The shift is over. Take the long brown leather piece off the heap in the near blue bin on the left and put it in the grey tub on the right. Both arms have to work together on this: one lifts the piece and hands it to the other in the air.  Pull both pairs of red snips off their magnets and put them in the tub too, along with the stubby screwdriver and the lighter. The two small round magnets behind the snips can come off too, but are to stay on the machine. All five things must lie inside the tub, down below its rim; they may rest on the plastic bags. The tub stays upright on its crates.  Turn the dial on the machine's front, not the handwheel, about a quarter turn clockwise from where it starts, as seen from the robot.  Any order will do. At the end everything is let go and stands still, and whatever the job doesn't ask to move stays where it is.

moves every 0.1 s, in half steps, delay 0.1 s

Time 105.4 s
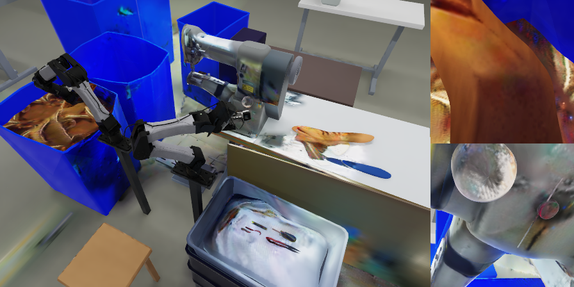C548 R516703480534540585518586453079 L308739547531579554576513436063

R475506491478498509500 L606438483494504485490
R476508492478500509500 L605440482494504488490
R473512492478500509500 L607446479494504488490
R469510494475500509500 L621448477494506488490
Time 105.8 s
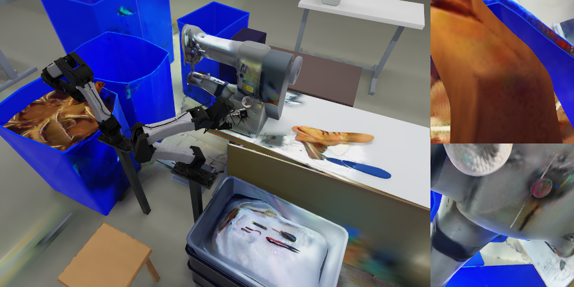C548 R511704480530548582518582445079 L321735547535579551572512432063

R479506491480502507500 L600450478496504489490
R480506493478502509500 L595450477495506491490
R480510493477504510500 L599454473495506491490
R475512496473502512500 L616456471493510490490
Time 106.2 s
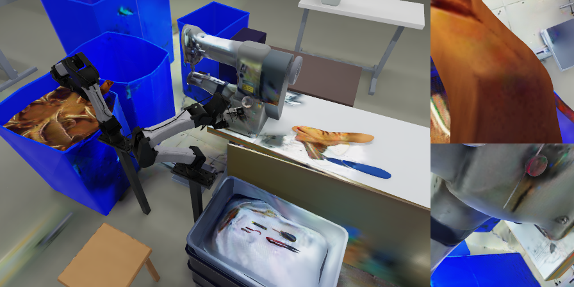C548 R507704481527556578519577439079 L333732548539579548568512427063

R484512495477506513500 L599458470493508490490
R486514495477508513500 L594460466493508490490
R485514496475508513500 L598466457490510490490
R478514499475506513500 L616468451489514489490
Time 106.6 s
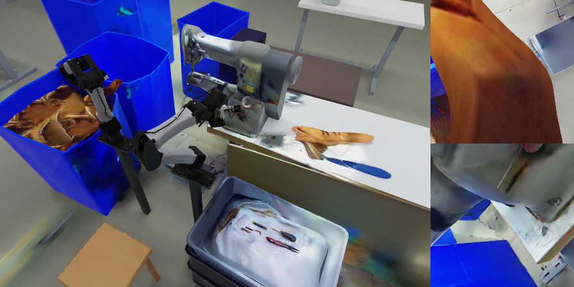C548 R503706482523564573519571432079 L345730547542578545561512422063

R485510496479508511500 L598466454490510490490
R489512494477510510500 L593468451487512490490
R486512495474510511500 L595472445486512489490
R482510501474508511500 L609474437486518489490
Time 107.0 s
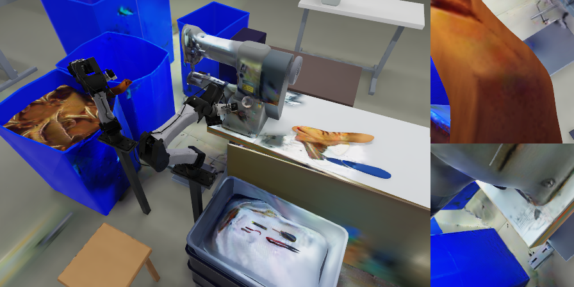C548 R499707484519571568518565426079 L358729546547578540552512416063

R488510496477508510500 L590474438485512491490
R489512494475510509500 L587474436485514491490
R487512497475510509500 L588478434483516492490
R479512501473508509500 L600482426482522491490
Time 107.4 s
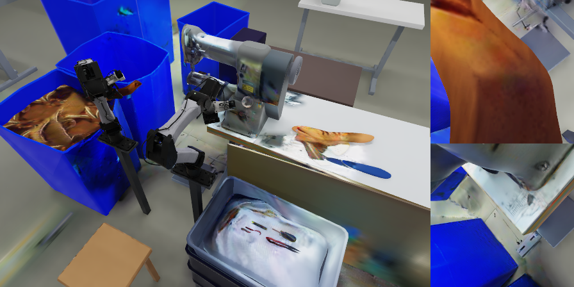C548 R495708486515578561517559421079 L370727542552579533541511410063

R487510497477508507500 L581482431483516492490
R489510494477510507500 L576482427483514492490
R486512495474510508500 L578484424482516494490
R480512500471506508500 L591486418482522494490
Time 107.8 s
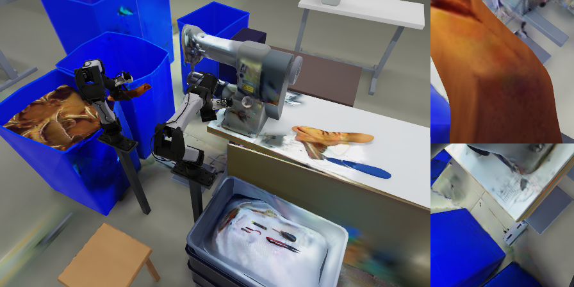C548 R491710488511584553516551415079 L383727537557579524528509404063

R485508496475506506500 L568484428484516495490
R488512493475508506500 L560486428482514497490
R483512492472508506500 L563488428482516497490
R478512499470506507500 L578488418482524497490
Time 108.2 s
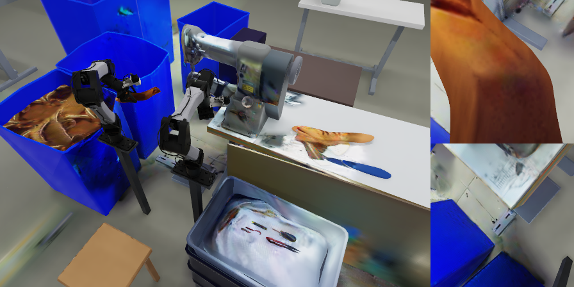C548 R487711491508589545516544412079 L394727531560579513514505401063

R486512495474506505500 L553488435486514499490
R487512490474508505500 L549486439488512499490
R485512491471506505500 L553486440490514500490
R478512496468504506500 L568488434490522500490
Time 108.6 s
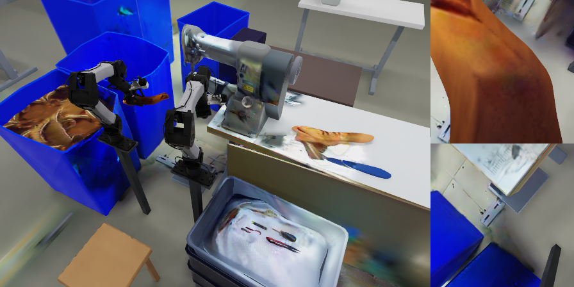C548 R484713493504593537517536408079 L405728524562579500499500400063

R487512490472506504500 L546486450491514498490
R485514486471506505500 L543488454493512500490
R484512485469506504500 L548490454493514500490
R478514493465504506500 L565490442491524498490
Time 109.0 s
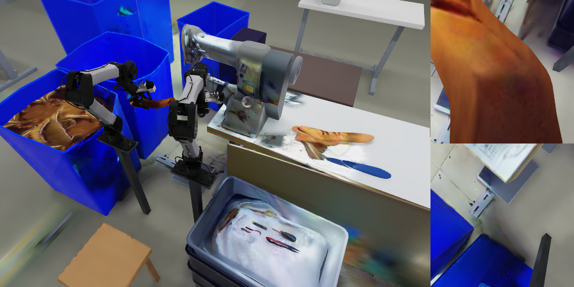C548 R480714496501596530517529406079 L416727518561578490485499401063

R475518493462504506500 L569492442490524500490
R475518491462504506500 L567490448490522500490
R474516488464504508500 L566484457493520500490
R480512480468504506500 L548476474497512498490
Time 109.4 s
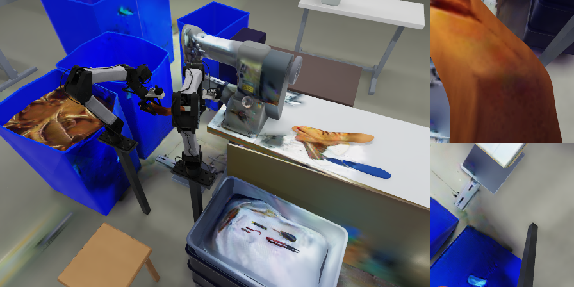C548 R476716500498598519518519403079 L427731508556578473466492406063

R481510478470504507500 L545468484499510494490
R483510477470504507500 L540466488500508493490
R483510479472504506500 L538466484499510494490
R484510478472504506500 L533466483499508494490
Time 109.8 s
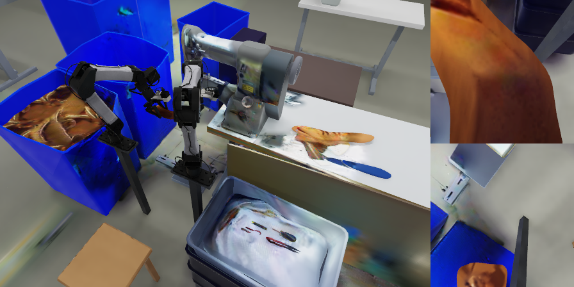C548 R474717501496599513519513403079 L434732505554578468459492409063

R487508475474504505500 L528464486499506494490
R488506473475504506500 L524464488499504494490
R488506473476504505500 L520464490498504496490
R491508473476504505500 L519466489496504495490
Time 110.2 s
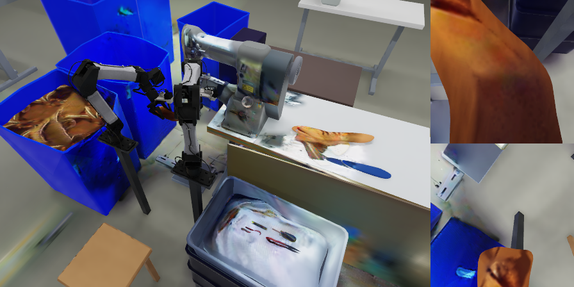C548 R472717502495599509519510402079 L438732503553578466455491411063

R489508474475504503500 L519464489496504495490
R491508475475504503500 L518464486498504493490
R492506474476504505500 L514462488498502493490
R495506471479504504500 L510462493498500493490
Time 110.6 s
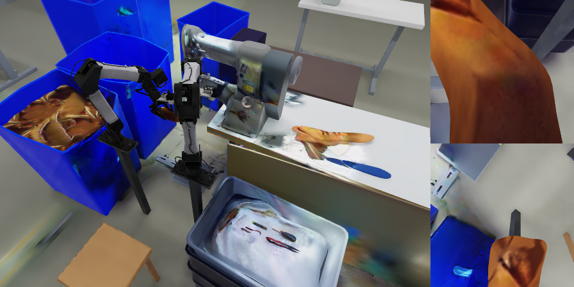C548 R471718503495600507520508402079 L440732502551578464452491413063

R496504469480504503500 L506462495496498495490
R498504470480504503500 L506462495496498495490
R498504470480504503500 L505462494496498495490
R498504473482504501500 L505462494496498495490
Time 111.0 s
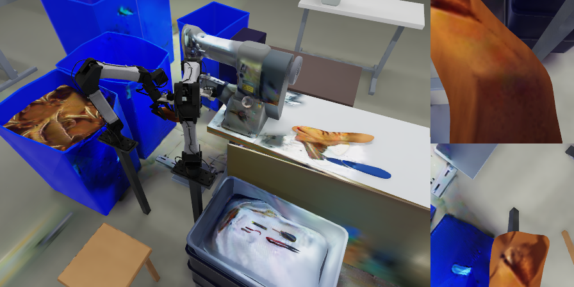C548 R471718502494600505519506402079 L440731503552578464452492413063

R498504476484504501500 L500468493
R499502482490502500500 L496476489
R500500487 L491484488
R499500494 L492488491
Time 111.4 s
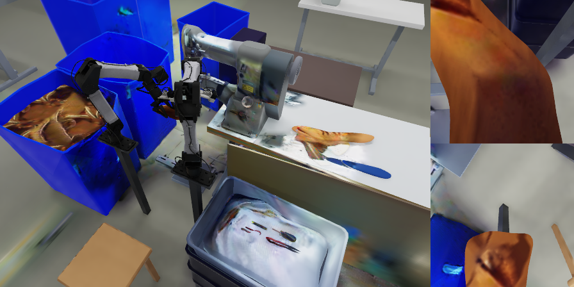C548 R471718499494600498518500402079 L442728503554576464453492412063

L495492494
hold
hold
hold
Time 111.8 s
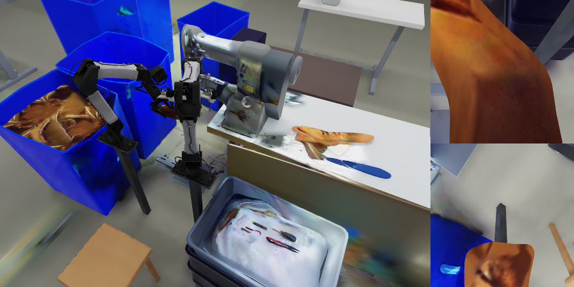C548 R471718499494600498518499402079 L441727502554576463453491412063

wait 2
R498520503500502500500
R495536504
R494550505500504500500
R495542506
R496536512504504501500
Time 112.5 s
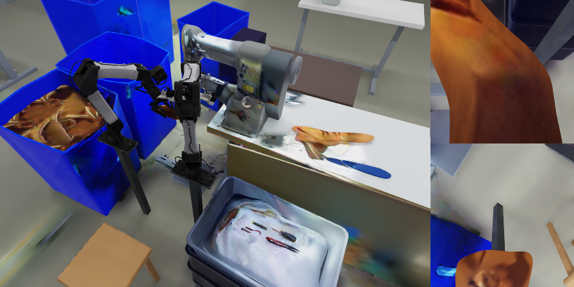C548 R470723498494600496517497401079 L441727502554576463453491412063

R496534512506504499500
R495538509
R497534508
R497530510
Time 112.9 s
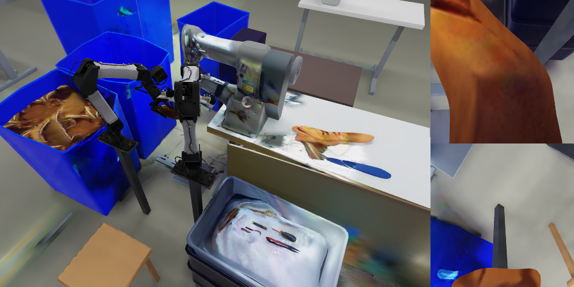C548 R469726498494600496516497401079 L441727502554576463453491412063

R498530509504504501500
R497530508
R497528508
R498522506503502500460
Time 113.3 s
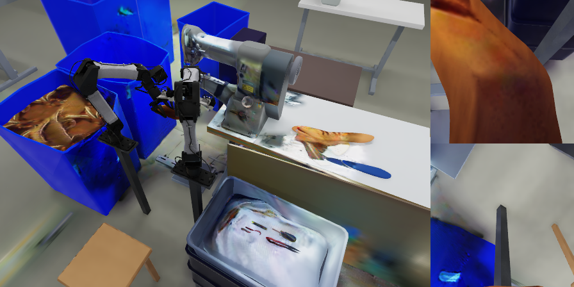C548 R469729498494600497515498401079 L441727502554576463453491412063

R498516506503500500460
R499516504502500501460
R500514503502500501460
R500514503502500501460
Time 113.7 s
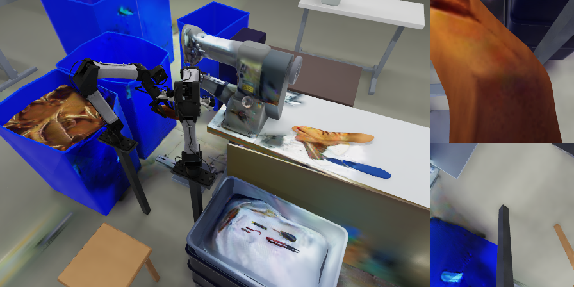C548 R469729499493600498515499401047 L441727501553576463453491412063

R502512501500500500460
R503510502
R504506501 L504498501
R504506501 L504498501
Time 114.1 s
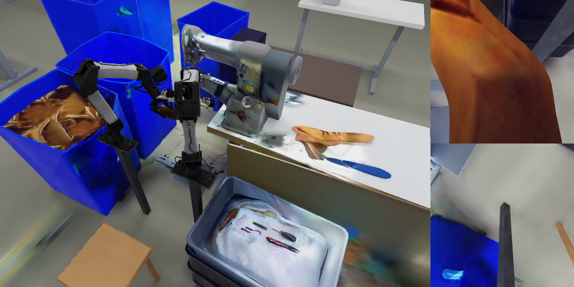C548 R468730499492600499515500401046 L440728502552577464453491412063

R504504498 L504498501
R504504498 L504498501
R504504498 L504498501
R504504498 L504498501
R504502498 L504498501
R504502498 L504498501
R502502497 L504498501
L506498499
L506498499
R504502498 L504498498
L504498501
L504498501500502497529
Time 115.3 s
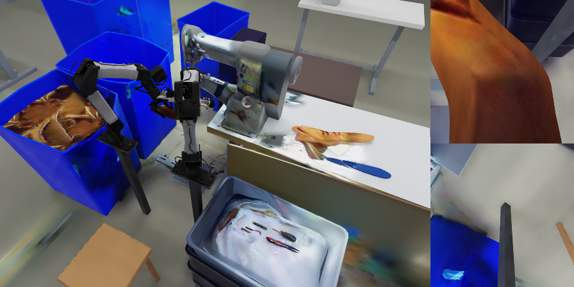C548 R468731499492600499515500401046 L440728502552577464453490412063

L503498500500502497529
L503498500501502498525
R495490504 L490510503504498508500
R491484505506500505490 L486514505504498511500
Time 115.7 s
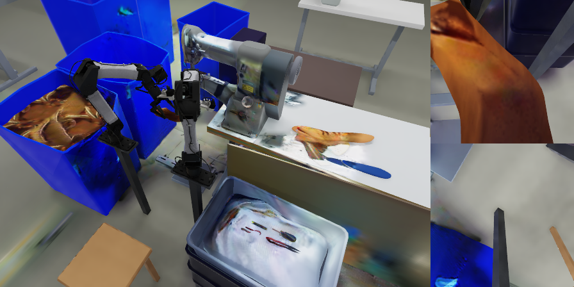C548 R469733499495600495515496401046 L443726501557573461451492413091

R491484505506500505490 L485514506504496511500
R494484505506502505490 L470488512504496511500
R494484505506502505490 L458462518503496510500
R494486505506502505490 L450438519501496508500
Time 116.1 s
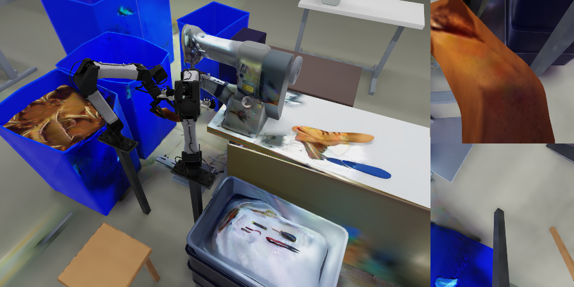C548 R469733499495600496515496401046 L441724502556574462451493413091

R519484489506502502490 L441438525501488506500
R545486471 L430452519498482509500
R567490456 L424466517494478511500
R557502453 L440476509493482510500
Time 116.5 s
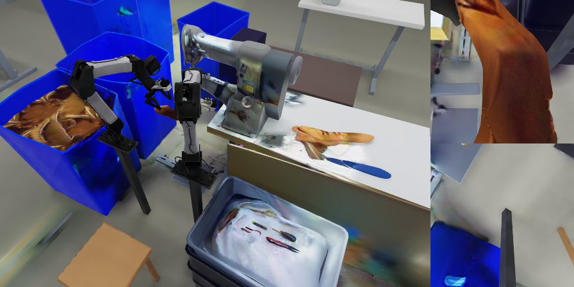C548 R475729497494600502511503401046 L434715509559575470459495409091

R554510446493494500490 L446480511494480508500
R555512441490492500490 L446484514495478506500
R570510432490494500490 L440480522495474506500
R554508443493494500490 L452484513496480505500
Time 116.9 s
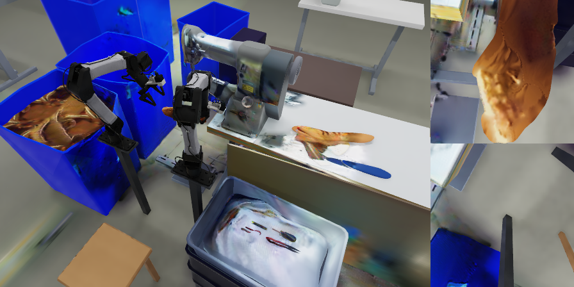C548 R485729491495600502508503400046 L427712513562575477471495404091

R551508443493490500490 L452484513494480505500
R552510439490490500490 L449482514494478505500
R565508432490492500490 L441478521495472504500
R549510442490492500490 L454480510496478502500
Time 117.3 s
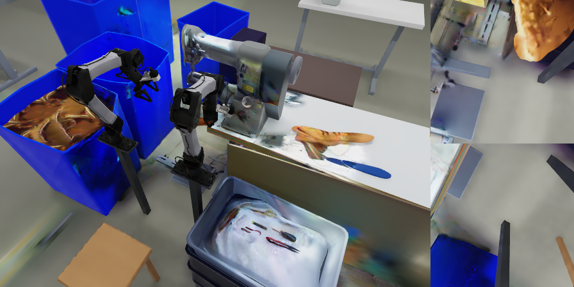C548 R495728485495600503506504400046 L420710519564575485484494401091

R548510441490488500490 L455480506495480504500
R553510440490488500490 L454480510493478502500
R565510432490492500490 L447478520493472502500
R551510441490490500490 L457484510493478502500
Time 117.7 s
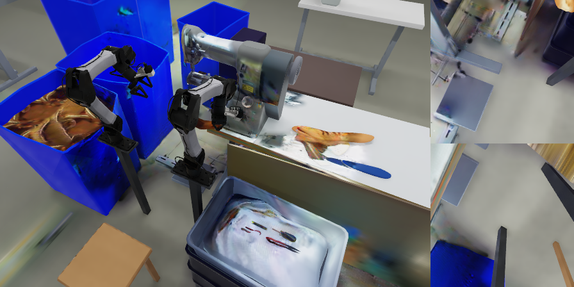C548 R505728478496600504504504400046 L413707524565576494497495400091

R547508443490488500490 L475490493492490501500
R551508441490488500490 L488494483492498501500
R564506433492492501490 L493494482494498501500
R550506445492490501490 L494494485494498501500
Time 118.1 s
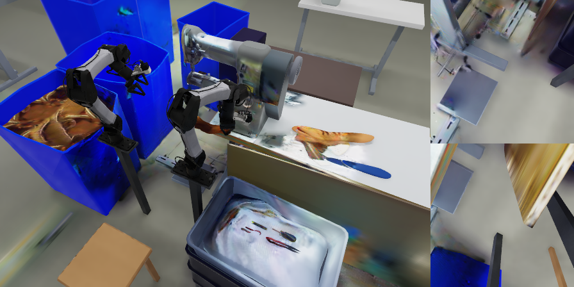C548 R514728470497600504503504400046 L411706525565576496501494400091

R552506449492488501490 L494494488494498501500
R557508448492488501490 L494494488494498501500
R569510440490490503490 L496496489
R556510450490492503490 L496498492
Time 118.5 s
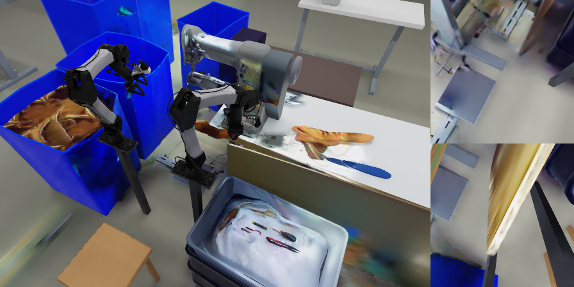C548 R523727462498600503503503400046 L410706524565576495501493400091

R555510451492488501490 L499498494
R557512448494490501490
R570512438494492501490
R558514451494492501490
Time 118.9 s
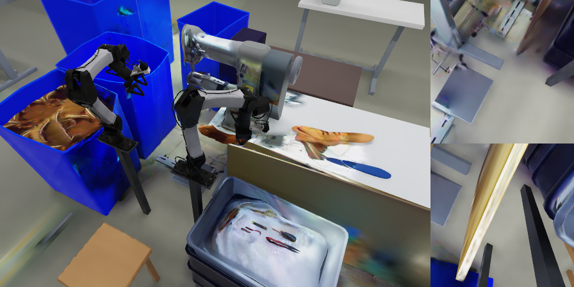C548 R532728454498600503502503400046 L410706523565576495502492400091

R559516452494490501490
R563516448496490499490
R576518434494494498490
R561518446494494498490
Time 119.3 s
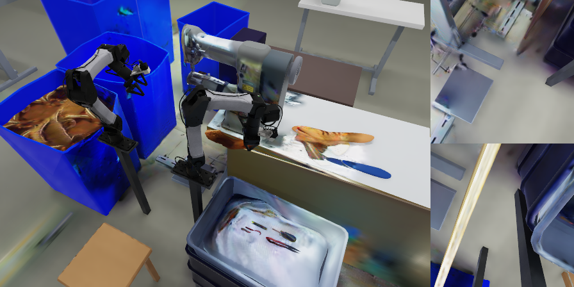C548 R540728446498600503501503400046 L410706523565576495502492400091

R559520447494492498490
R559522442496492499490
R570524428496494499490
R559524442496494499490
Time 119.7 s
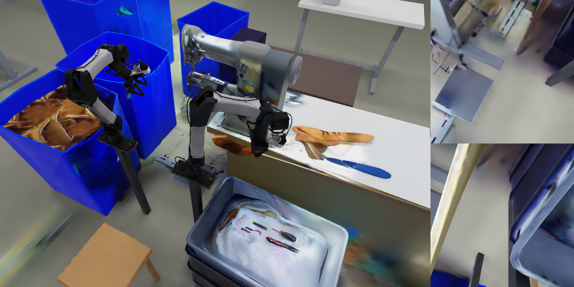C548 R548729438499600502500502400046 L410706523565576495502492400091

R555526441496492499490
R553528437496492499490
R563532425496494499490
R552530436496494499490
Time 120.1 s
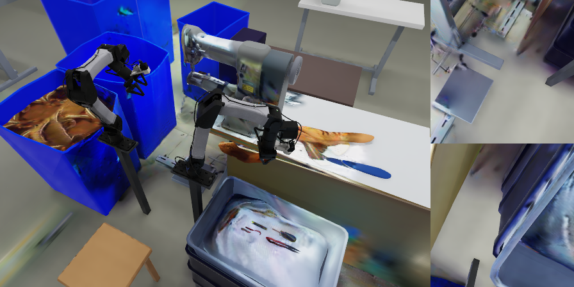C548 R555731429500600502500502400046 L410706523565576495502492400091

R549534437496494499490
R547534433496494499490
R555538419496496499490
R545536431
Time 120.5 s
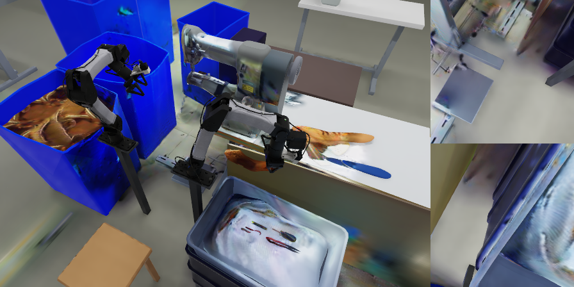C548 R562734420501600502499502400046 L410706523565576495502492400091

R543538434497494500490
R544540433496492502490
R551544421497494500490
R540544432
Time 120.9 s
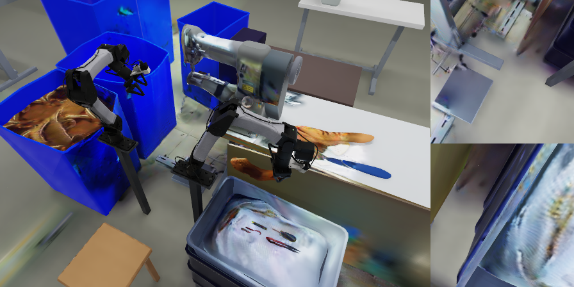C548 R569737410502600502499502400046 L410706523565576495502492400091

R536548434498496503490
R538550434496496505490
R544558423495496504490
R529554436496496505490
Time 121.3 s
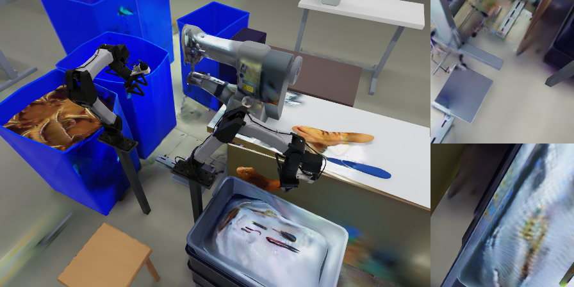C548 R575741400504600501498501400046 L410706523565576495502492400091

R522564439497496508490
R525570438494496508490
R534580430492496507490
R519574442493498510490
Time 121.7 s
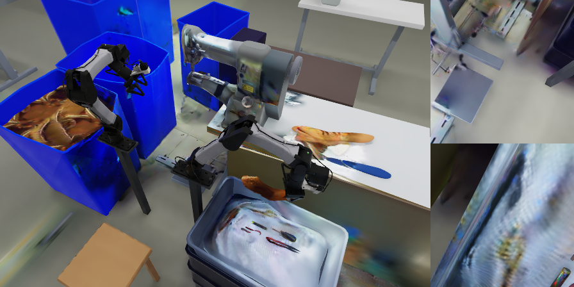C548 R579747392503600501497501400046 L410706523565576495502492400091

R514582445490498510490
R511588450489496511490
R515602448487496510490
R511592453490498510490
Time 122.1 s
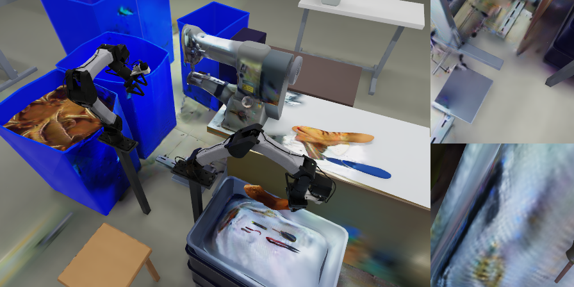C548 R582756387499600498497498400046 L410706523565576495502492400091

R504590458490498510490
R504578462490498507490
R506574466490498507490
R503574470491498505490
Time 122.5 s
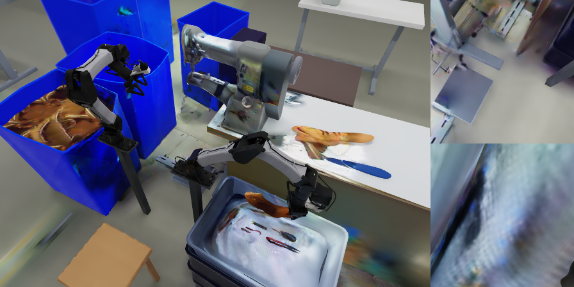C548 R583765383497600495496495400046 L410706523565576495502492400091

R501564473492498507490
R495558476494498505490
R493556480495498506490
R492558481495498506490
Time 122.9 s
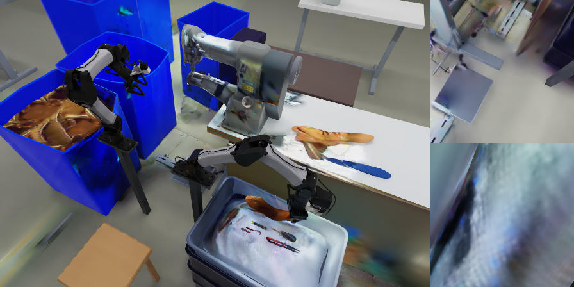C548 R584769382498600494496494400046 L410706523565576495502492400091

R487562485497498508490
R485566486497498510490
R483566487497498510490
R479568489497498510490
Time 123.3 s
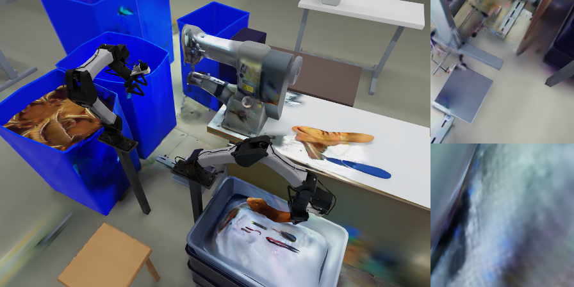C548 R585771382498600493496493400046 L410706523565576495502492400091

R480558490497498510490
R479552489497498510490
R477550490499498512490
R477550490499498512490
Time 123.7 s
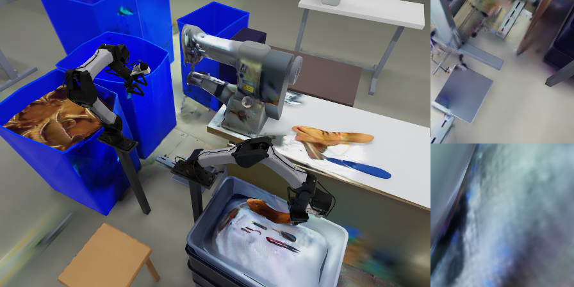C548 R585772381499600493496493400046 L410706523565576495502492400091

R477550490499498512490
R477550490499498512490
R479544491499498512490
R485528493500498507490
R492510497
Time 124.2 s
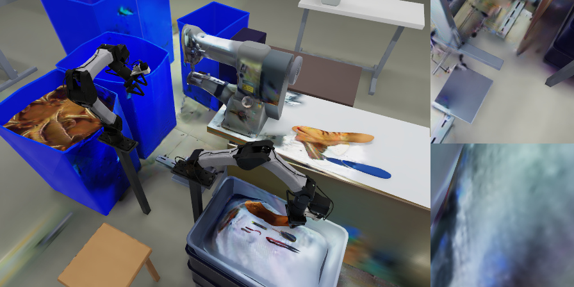C548 R583779380494600493497492400046 L410706523565576495502492400091

R500498500
R502496501
R500496503
R500496503
